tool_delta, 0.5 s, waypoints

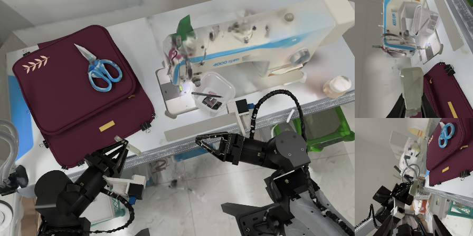R 48 554 124, -97 4 24, 12 95 30, 51. L -140 583 115, 53 30 79, -4 94 -33, 22. Camera 751, -1 95 31, 100 1 0

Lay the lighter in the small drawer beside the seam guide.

R519508481482503482501 L488568448461480476487
